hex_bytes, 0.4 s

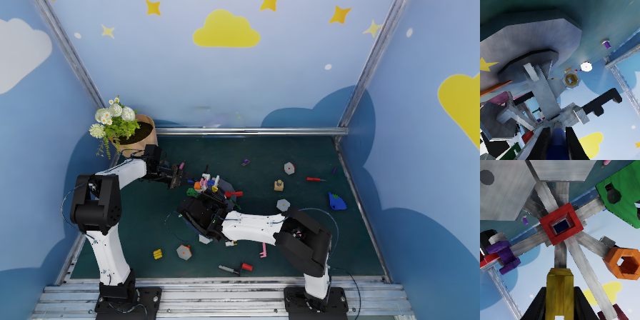R -94 712 446, 3 34 94, -85 -49 20, 22. L -192 776 523, 86 50 9, 16 -44 89, 17. Camera 889, 0 77 63, 100 0 0

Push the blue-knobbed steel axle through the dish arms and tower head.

7F77F380080D7EF7EDFFF7AB7E78768048037ECFFF
